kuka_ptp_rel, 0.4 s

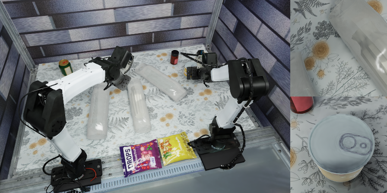R joints -6 84 36 11 0 0, 390 -347 95, 78 -8 -62, -11 -99 0, 93. L joints -44 87 72 -42 -16 5, 312 72 186, 57 -15 -81, -60 -75 -28, 50. Camera -355 103 851, 63 -14 -76, -21 -98 0

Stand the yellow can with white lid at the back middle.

R: PTP_REL {A1 0.00, A2 0.05, A3 0.01, A4 0.05, A5 0.00, A6 0.00}
R: GRIP(94.1)
L: PTP_REL {A1 -8.46, A2 -3.95, A3 -3.29, A4 -2.53, A5 -3.24, A6 0.13}
L: GRIP(49.7)
